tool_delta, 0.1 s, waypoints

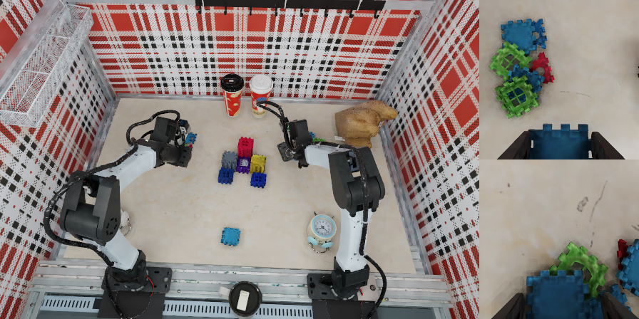R 197 919 659, -3 76 65, 91 -24 33, 64. L -196 851 572, 18 84 51, 94 -1 -33, 49. Camera 942, 0 84 55, 100 0 0

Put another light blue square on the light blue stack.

R495498500502499500501 L455561471469505547488
